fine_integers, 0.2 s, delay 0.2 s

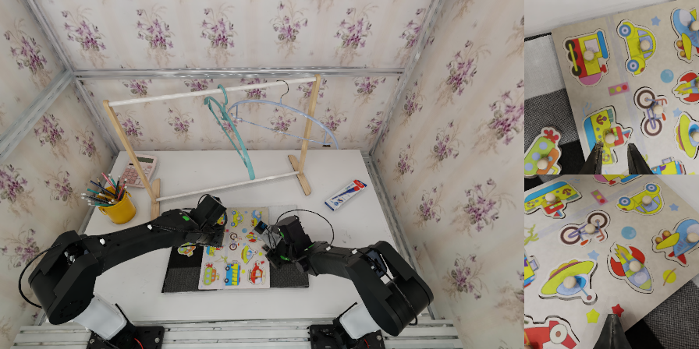R 261 -85 32, 40 56 -73, 82 -57 1, 0. L 285 81 76, 40 -14 -91, -23 -97 5, 24. Camera -134 -65 875, 65 -1 -76, -1 -100 1
26056,-8543,3218,-23389,-12363,-9422,0,28473,8135,7558,29569,-3274,6417,2397

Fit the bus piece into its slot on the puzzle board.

27052,-11766,9117,-21856,-14370,-9608,1086,30971,9032,7435,29159,-6120,5915,660
